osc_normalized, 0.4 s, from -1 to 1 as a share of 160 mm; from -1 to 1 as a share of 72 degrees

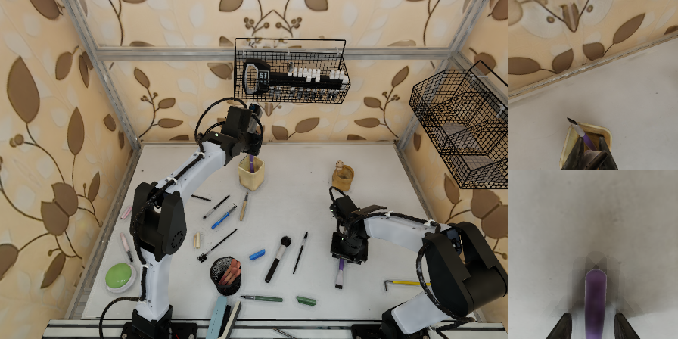R 222 -223 15, 3 1 -100, -28 -96 -1, 35. L 534 58 232, 74 -31 -60, -41 -91 -2, 13. Camera -141 44 857, 66 1 -75, 1 -100 -1

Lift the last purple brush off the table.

[-0.010, -0.004, -0.006, 0.000, 0.000, 0.000, 0.25, 0.025, -0.016, -0.456, 0.039, 0.066, 0.004, 1.00]
